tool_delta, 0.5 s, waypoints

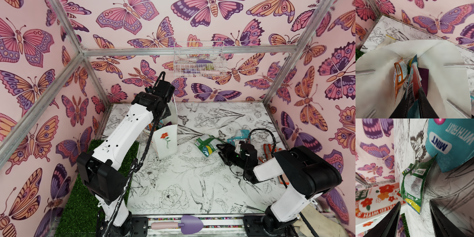R 223 762 400, -53 47 71, 33 88 -34, 56. L -102 536 468, -15 81 57, 92 -9 37, 14. Camera 798, -1 77 64, 100 1 0

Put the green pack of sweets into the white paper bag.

R504508496499503498499 L502491506505503497523
